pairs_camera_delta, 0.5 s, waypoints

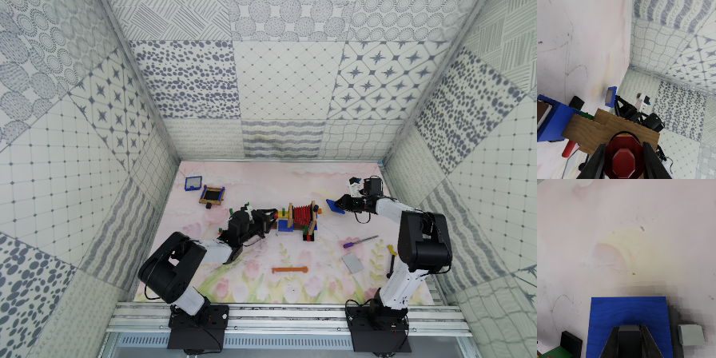R 321 112 990, -46 8 88, 87 25 43, 15. L 21 143 871, 73 -34 59, 0 -87 -50, 32. Camera 906, 0 -62 -78

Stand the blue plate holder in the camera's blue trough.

R: position x=-41 y=-1 z=-82 rotation rx=-30.0 ry=-14.4 rz=+34.4 grip=-15 | L: position x=+0 y=+0 z=+0 rotation rx=+0.0 ry=+0.1 rz=+0.0 grip=-32
